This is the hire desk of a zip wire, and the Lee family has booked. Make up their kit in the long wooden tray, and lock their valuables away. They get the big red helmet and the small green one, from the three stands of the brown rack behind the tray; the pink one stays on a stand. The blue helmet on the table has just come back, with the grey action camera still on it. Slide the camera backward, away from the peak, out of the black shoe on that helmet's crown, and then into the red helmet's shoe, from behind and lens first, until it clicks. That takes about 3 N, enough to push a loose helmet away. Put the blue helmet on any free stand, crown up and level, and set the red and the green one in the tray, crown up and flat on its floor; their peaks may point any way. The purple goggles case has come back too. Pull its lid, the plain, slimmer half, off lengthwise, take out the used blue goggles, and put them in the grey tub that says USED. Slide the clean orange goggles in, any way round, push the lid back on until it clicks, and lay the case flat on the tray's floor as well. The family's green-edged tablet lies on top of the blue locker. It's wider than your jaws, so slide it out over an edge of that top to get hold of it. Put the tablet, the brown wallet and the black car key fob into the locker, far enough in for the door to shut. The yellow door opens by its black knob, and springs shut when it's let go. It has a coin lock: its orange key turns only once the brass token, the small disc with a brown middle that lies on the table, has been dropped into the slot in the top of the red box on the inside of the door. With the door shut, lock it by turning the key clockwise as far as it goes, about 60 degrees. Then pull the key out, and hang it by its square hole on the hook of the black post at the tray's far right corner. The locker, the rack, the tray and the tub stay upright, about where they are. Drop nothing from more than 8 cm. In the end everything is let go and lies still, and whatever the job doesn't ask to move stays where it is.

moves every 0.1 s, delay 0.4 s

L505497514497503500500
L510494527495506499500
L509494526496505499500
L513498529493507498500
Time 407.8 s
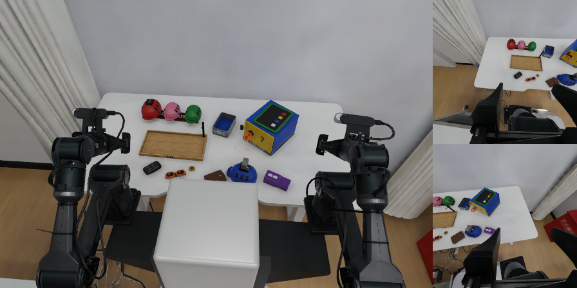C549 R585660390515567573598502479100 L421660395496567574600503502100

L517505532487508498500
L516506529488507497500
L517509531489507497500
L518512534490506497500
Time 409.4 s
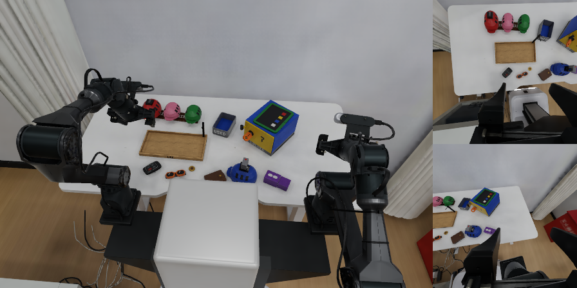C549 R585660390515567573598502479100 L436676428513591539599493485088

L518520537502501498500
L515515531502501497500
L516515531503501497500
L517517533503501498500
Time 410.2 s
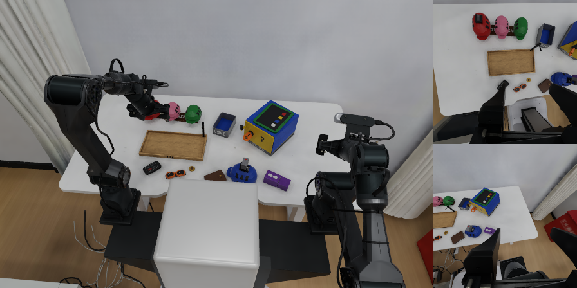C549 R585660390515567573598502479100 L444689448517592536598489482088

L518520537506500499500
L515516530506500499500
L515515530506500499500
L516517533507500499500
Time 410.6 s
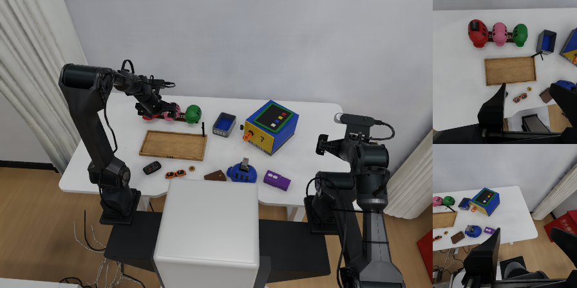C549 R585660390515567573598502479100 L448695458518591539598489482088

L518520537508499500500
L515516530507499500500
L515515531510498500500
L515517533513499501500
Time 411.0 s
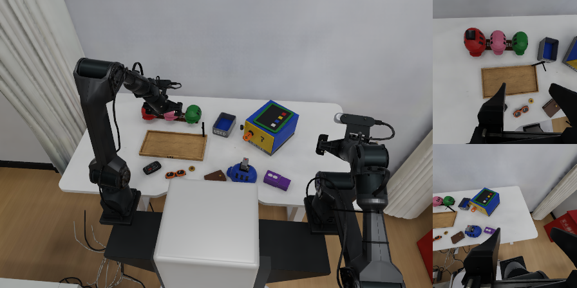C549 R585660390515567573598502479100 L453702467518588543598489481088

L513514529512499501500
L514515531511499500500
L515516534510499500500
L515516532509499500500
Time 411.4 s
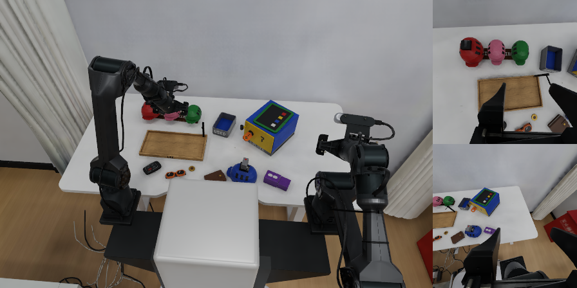C549 R585660390515567573598502479100 L457709477517585551598492481088

L516517532510498500500
L516517532510498500500
L515516531510498500500
L510510521507499500500
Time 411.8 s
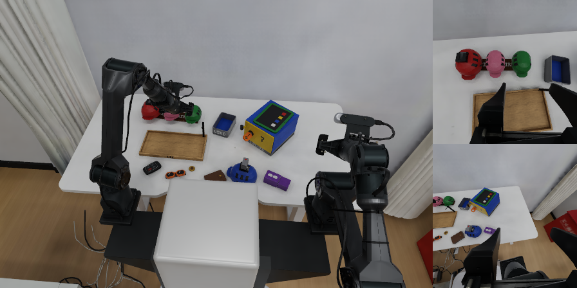C549 R585660390515567573598502479100 L460714486516579559598495481088

L508507517506499500500
L508507516506499500500
L509507516506499500500
L508507514506499500500
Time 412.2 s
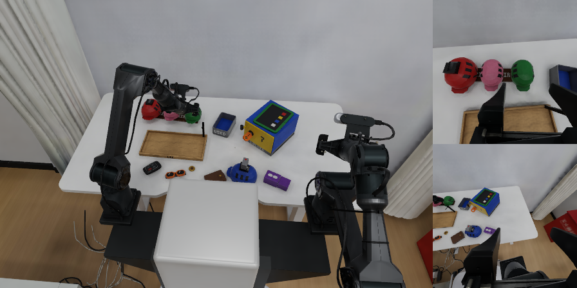C549 R585660390515567573598502479100 L465722496514573567598497483088

L507505511505499500500
L506504510504499500500
L506503509504499500500
L505503509504500500500
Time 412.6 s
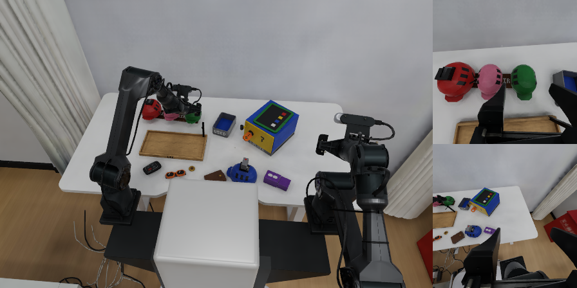C549 R585660390515567573598502479100 L466725501513570571599498484088

L505503509504500500500
L505502507503500500500
L504500505
L504498503
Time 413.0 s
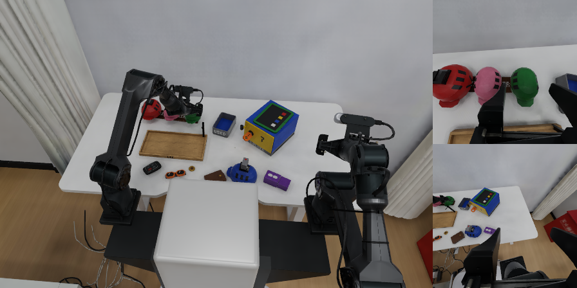C549 R585660390515567573598502479100 L468727504512567573599499484088

L504498502
L504498502
L503498502
L502498501
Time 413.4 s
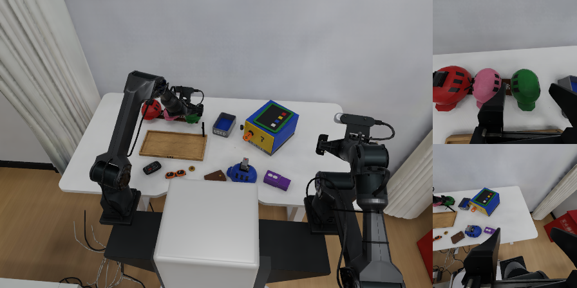C549 R585660390515567573598502479100 L468728505512566574599499485088

hold
hold
hold
hold
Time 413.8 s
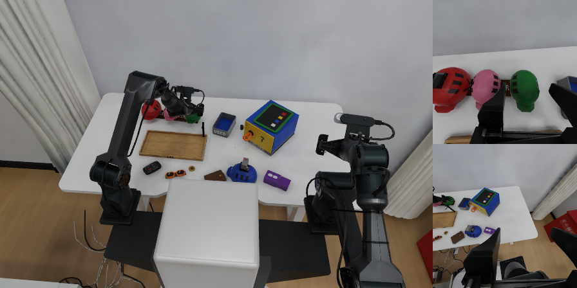C549 R585660390515567573598502479100 L469728506513565575599499484088

L502509503
L504516506500501500500
L504515505
L502515504
L501512505
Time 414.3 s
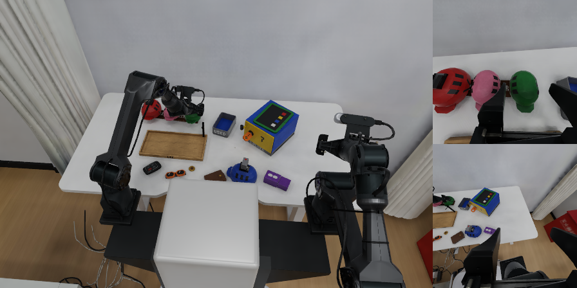C549 R585660390515567573598502479100 L469728506512565575599499484088

L501511506
L500509505500500500500
L499505504
L498505504
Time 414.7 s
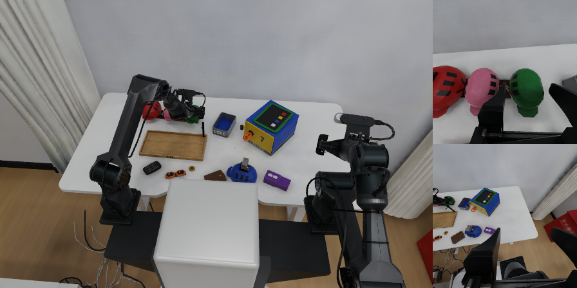C549 R585660390515567573598502479100 L470733507512565575599500484088

L498506504
L498508504
L498509503
L498506503
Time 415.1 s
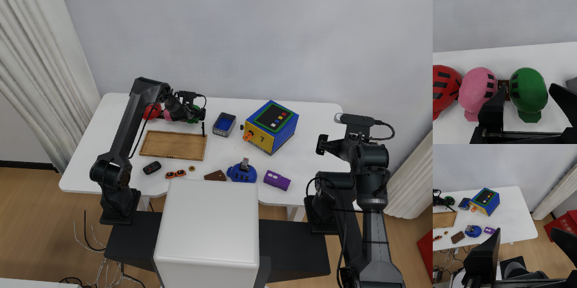C549 R585660390515567573598502479100 L470736508513565575599500484088

L498502502
L498500502500500500460
L498499502500500500460
L498499502500500500460
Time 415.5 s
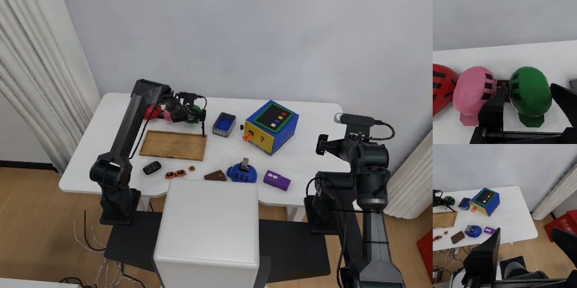C549 R585660390515567573598502479100 L470739509513565575599500484088

L497499502500499500460
L498499501500500500460
L499499501500500500460
hold
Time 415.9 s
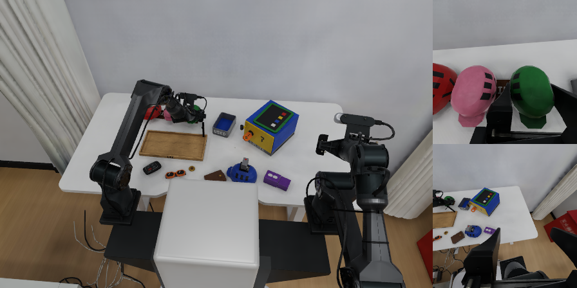C549 R585660390515567573598502479100 L470739509513565575599500484073

hold
hold
hold
hold
L500489500
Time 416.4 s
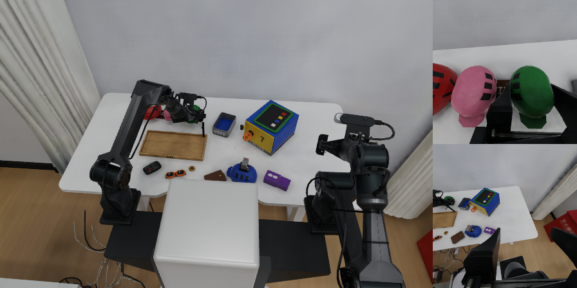C549 R585660390515567573598502479100 L470739509513565575599500484073

L500479500502500499490
L500466500503500498490
L500455501505500498490
L489454489507500500490
L477458476508500502490
L469475469506500504490
L468488469505500504490
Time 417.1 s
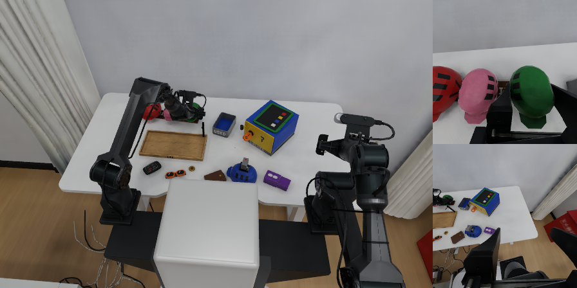C549 R585660390515567573598502479100 L470734509513565575599499484073

L472495472503499503490
L473499472503499502490
L473500472
L474501474502500500490
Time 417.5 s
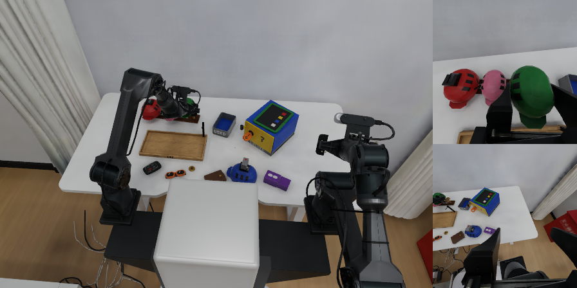C549 R585660390515567573598502479100 L463724502511561578599503483073

L474502474501499500490
L474503473
L475504473501498499490
L475506473500498498490
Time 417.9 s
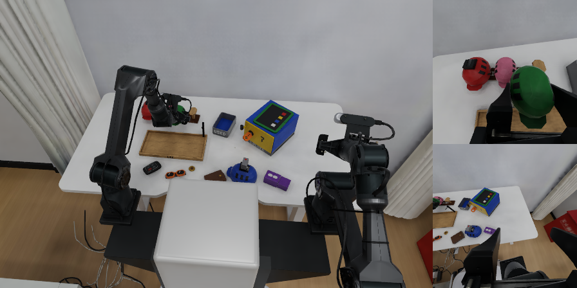C549 R585660390515567573598502479100 L453726492508562578599507484073

L475508472500497497490
L476510472499497496490
L481517475499498496490
L486521479499499495490
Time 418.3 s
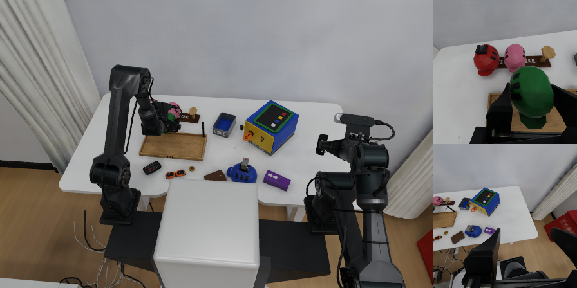C549 R585660390515567573598502479100 L444729483506563577599507486073

L491521483499499495490
L494517485499499496490
L496513488499499497490
L498511492
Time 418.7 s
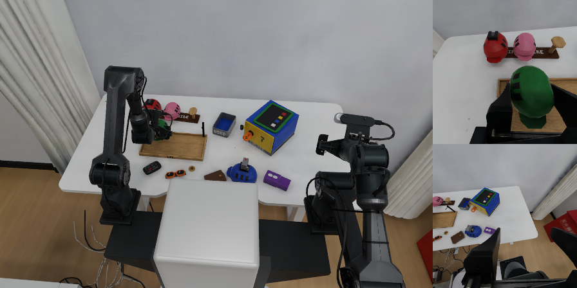C549 R585660390515567573598502479100 L436733475505564577599504490073

L500510496
L501508497
L502507498
L502506500
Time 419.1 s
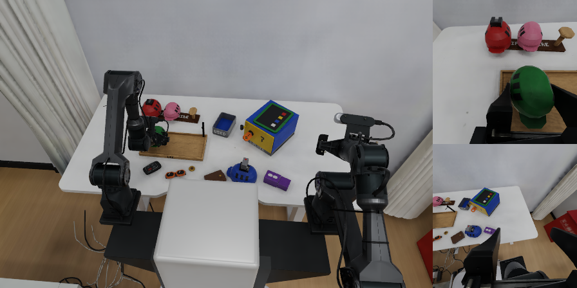C549 R585660390515567573598502479100 L433738472506564576600501491073

L502507500500500499490
L502507500
L502505500
L502503499
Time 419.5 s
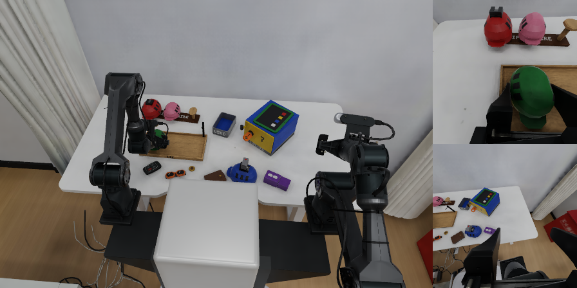C549 R585660390515567573598502479100 L433742471506566575600501491073

L502501498
L502501498500500499514
L502501498500500499512
L502501498500500499510
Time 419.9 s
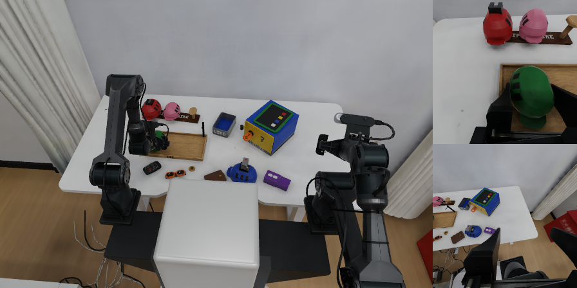C549 R585660390515567573598502479100 L433744471506566575600501491073

L501501498
L501501498
L501501498
L501501498
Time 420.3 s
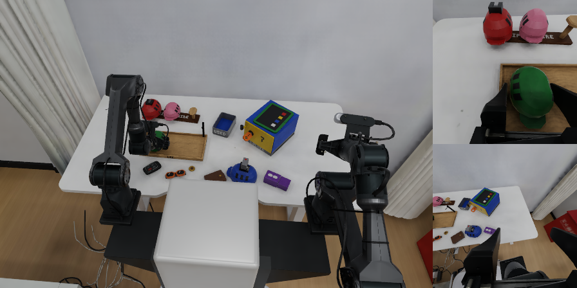C549 R585660390515567573598502479100 L433743471506565575600500491083

L500501498
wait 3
R492506505494500506500 L500485500502500499500
R485512511488500511500 L500470500504500499500
R482514513486501513500 L508459497504505497500
R483512513488502514500 L516456495504509495500
R485510512490502513500 L521457492503512494500
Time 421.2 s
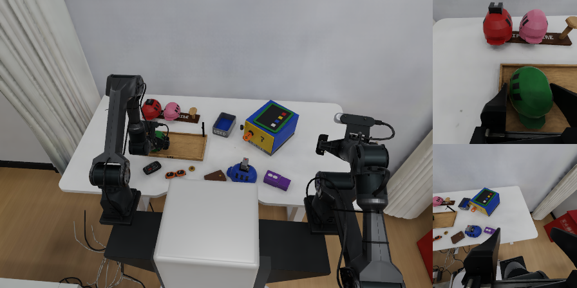C549 R585661390515567573598502479100 L433743471507565576600500491083

R490507509493502509500 L516471492501509496500
R489508510493503510500 L522480487499511496500
R487510511491503511500 L529486483497515496500
R488510511491504511500 L530488482497515496500
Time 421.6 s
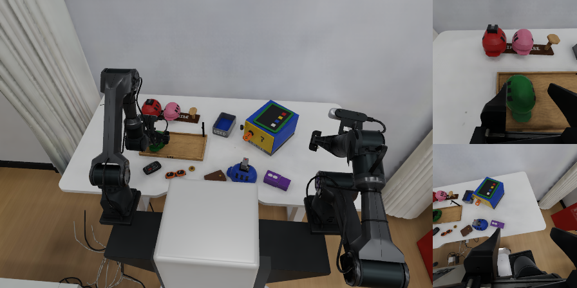C549 R580665393505579561597511477100 L436732471514561578599496485083

R488511512490505513460 L534491481496517497516
R487512512490506514460 L538494479496519497516
R489510511491505512475 L534496481497517498508
R489510511491505512494 L535497479497518498500
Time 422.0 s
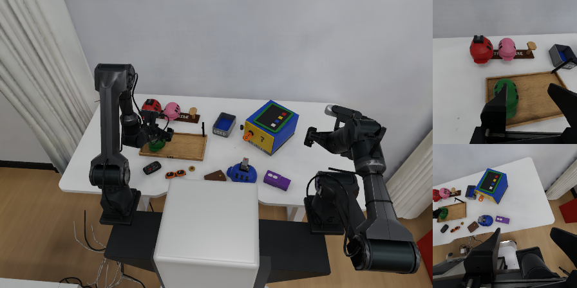C549 R576668395498585553595519474100 L444725467528560575596491472083

R489512512490507513500 L537498478497519499500
R491510511492507512500 L532498481497517499500
R491510511492508512500 L533499481498518499500
R491511512490509514500 L535499481498520500500
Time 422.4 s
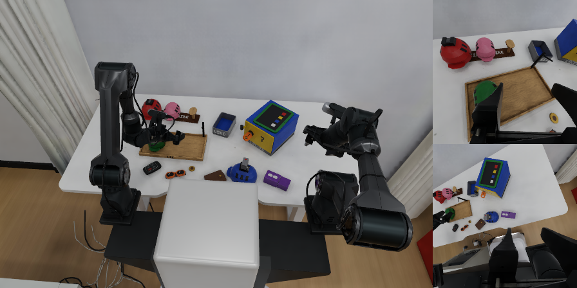C549 R573672398488590543590528465061 L455723462544561567588486455099

R492510510491508512500 L530498487500517500500
R491511511491509512500 L532499486500518500500
R489512513490509513500 L535499484501520500500
R492509511492508511500 L528500487501516501500
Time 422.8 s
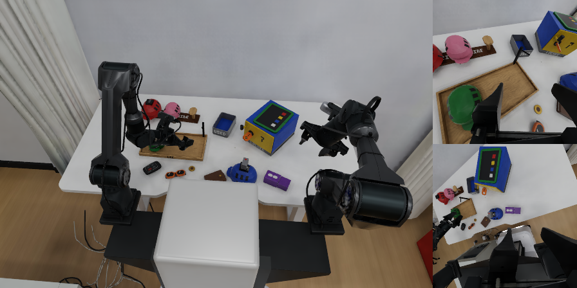C549 R569676401479592534583535456061 L465723454557562554577481439099

R490510512491509512500 L530503484501518502500
R487512514490510514500 L532505482501520502500
R490509513492508511500 L526504486501516502500
R488510515491509511500 L527504484502518502500
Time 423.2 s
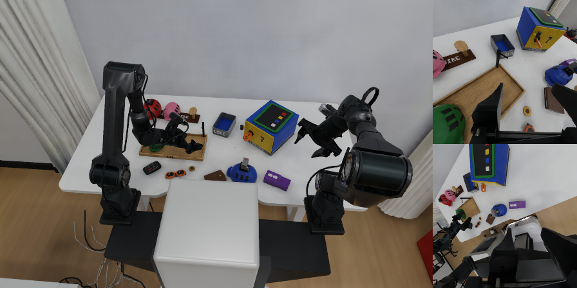C549 R566680404469592525574540445061 L476722449568560541563480425099

R486512517489510513500 L531505483503520502500
R489509514492508510500 L524504487502516502500
R487511516491509510500 L526504485503518502500
R484514518489510512500 L529505484504520503500
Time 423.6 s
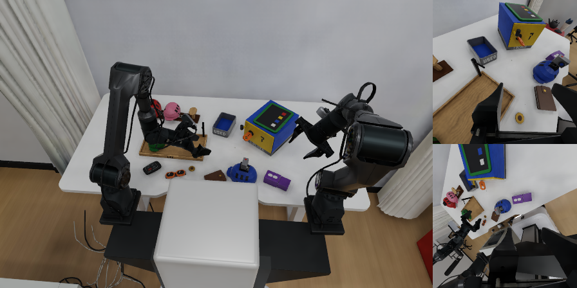C549 R562684406459590518563542435061 L486723444575560528547482414099

R479518521487513513500 L535506481506523503500
R477520523486515514500 L537506479507525503500
R475522525486517513500 L536507479508525503500
R474524527486517512500 L535508480509524503500
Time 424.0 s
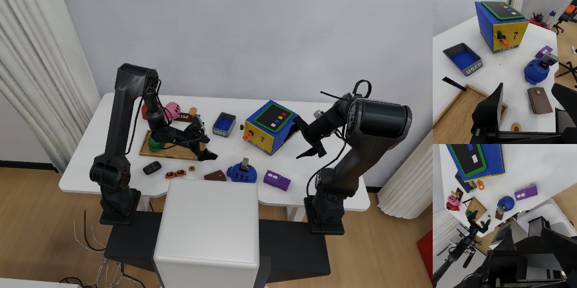C549 R559688410451586511552540424061 L495723440579560514529484406099

R482517520490512507500 L523506487506516503500
R482517520491512506500 L520510489506514503500
R481518519491512505500 L519513490506514503500
R480520519491513505500 L520515490506514503500
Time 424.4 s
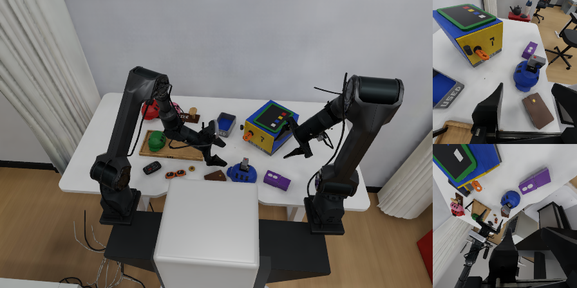C549 R551696417440580506534532411061 L507725433580560496501492400099

R487513514494509503500 L513511494504510503500
R489511511495508502500 L506506498503505502500
R489511509495507502500 L501503502
R489512508495507502500 L501502503
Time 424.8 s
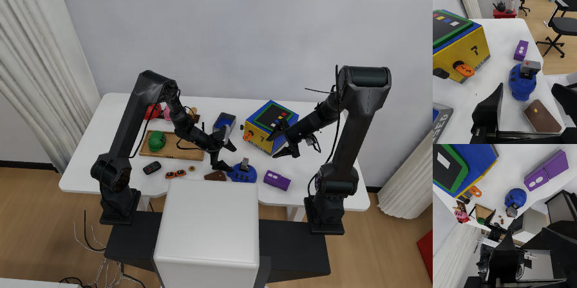C549 R545702422436577505520524405061 L514728428577562486483498401099

R490511508495506501500 L501502503
R492509507496505501500 L501501503
R493507506497505501500 L501501502
R494507505497505501500
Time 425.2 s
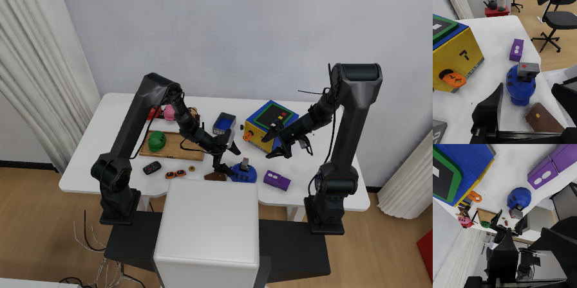C549 R541706425435576506512518402061 L516730426575563481477499403099

R494507505497504501500
R494507505497504501500
R495505504498503501500
R497503503498502501500
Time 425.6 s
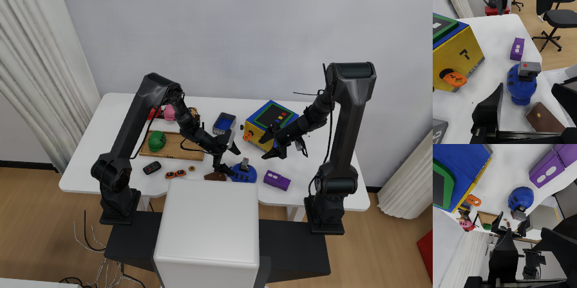C549 R539709427435576506507514401061 L516730427575564482477500403099

R498501503
R499501502
hold
hold
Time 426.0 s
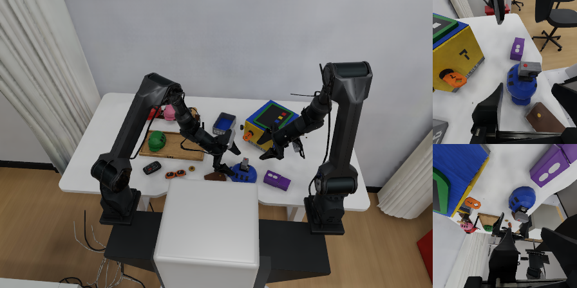C549 R537711427435576507504512401061 L516730427574564482477500403099

hold
hold
hold
hold
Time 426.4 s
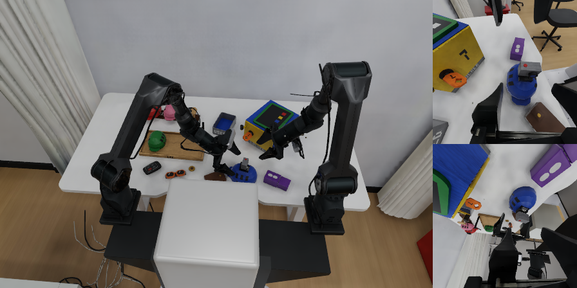C549 R537711428435576507503512401061 L516730427574564482477500403099

L504507499
L508515498499502501500
L512521497
L512523496499503501500
L507517495
L506514496
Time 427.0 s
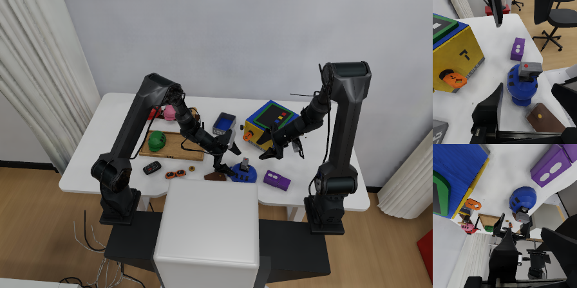C549 R537712428435576506503511401061 L517731427575564482476500403099

L506512497500502501500
L507511497
L506510497500502500500
L503507497
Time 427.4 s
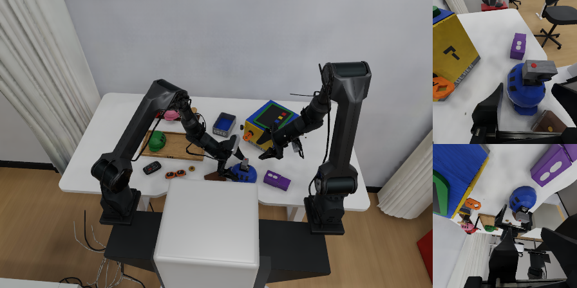C549 R537712428435575506503511401061 L521738426574564480473500404099

L502507498
L503506498
L504507498499501500500
L505507498
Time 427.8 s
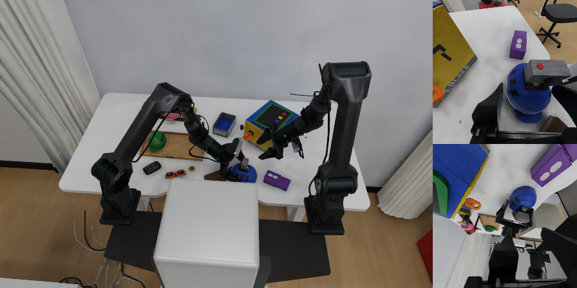C549 R537712428435575506503511401061 L523741425573565479472500404099

L503505498
L501503498
L500502498499501500460
L500501499499501500460
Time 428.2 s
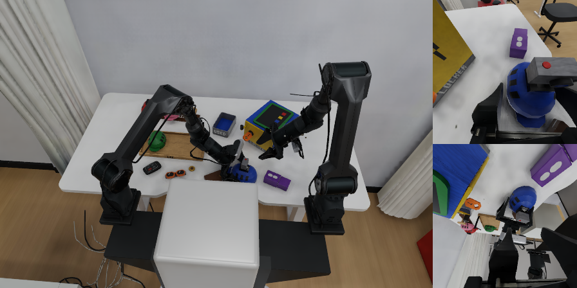C549 R537712428435575506503511401061 L524743425573565478471500404099

L499501498499501500460
L499501498499501500460
L499501498500500500460
hold
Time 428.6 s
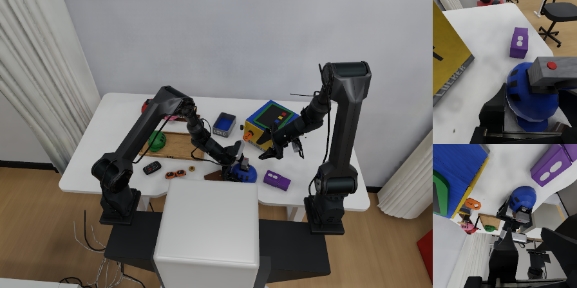C549 R537712428435575506503511401061 L524744425573565478470500404086

L499501498
hold
hold
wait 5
L501497499499495500490
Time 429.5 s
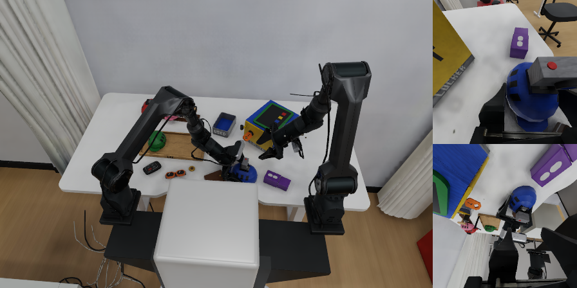C549 R537712428435575506503511401061 L525744425573565478471500404086

L502493500499490500490
L505493501500484500490
L507493503500481500490
L508493506501479500490
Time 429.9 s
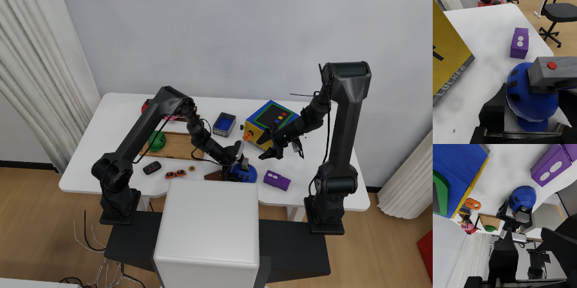C549 R537712428435575506503511401061 L525744425573564478471500404086

L508494509501479500490
R497503500 L508494511501478500490
R495507499499498500500 L507493512501477499490
R496507500 L505493512501483499490
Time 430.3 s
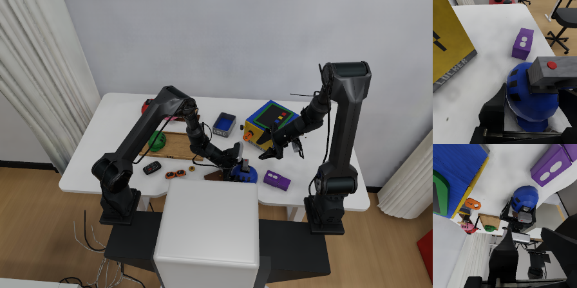C549 R537712428435575506503511401061 L525744423575565489487498401086

R497507500499498499500 L504495512500489499490
R497507500 L503496510500493499490
R496507500499498499500 L503497509500495499490
R496508500 L503499509500495499490
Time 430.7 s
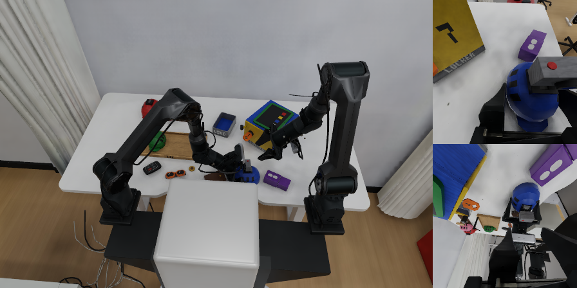C549 R536712427435575505503510401061 L527744422576565503505499400086

R497508501499498499500 L503500507500495499490
R497509500 L503501506500495499490
R499506501 L502501505500496499490
R500504500 L501501504
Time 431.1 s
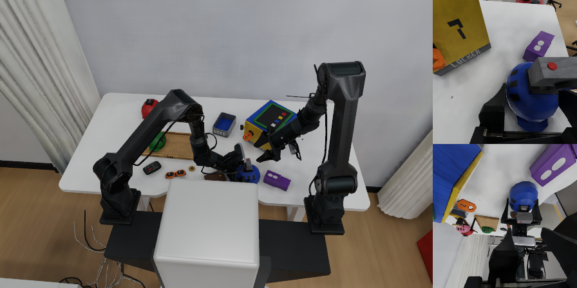C549 R535715427434576502505508400061 L528744424575565511514499401086

R501502502 L501501504
R501501502 L501501504
R501501502 L501501503
R501501501 L501500503
